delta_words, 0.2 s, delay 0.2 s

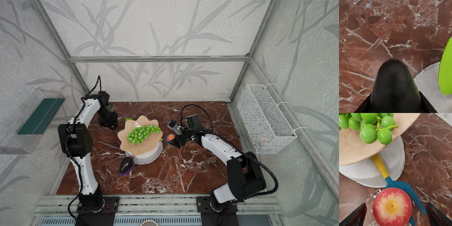R 18 745 448, -69 65 32, 43 1 90, 84. L -366 768 549, 9 99 6, 98 -10 18, 57. Camera 886, 0 76 64, 100 0 0

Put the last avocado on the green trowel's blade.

R right 54 up 42 near 8 tipaway 1 cw 7 tipleft 1 close 1 L right 59 up 64 away 19 tipaway 4 ccw 18 close 7
